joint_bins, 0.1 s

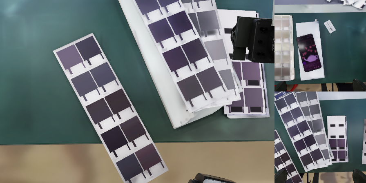R joints -13 76 99 -85 -6 -11, 270 -357 311, 46 -1 -89, -3 -100 0, 92. L joints 12 76 99 -85 7 10, 272 348 316, 48 -1 -87, 0 -100 1, 92. Camera -11 -6 1021, 25 -18 -95, -4 -98 17

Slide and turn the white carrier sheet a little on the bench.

128 128 128 128 128 128 255 122 123 121 133 125 128 144
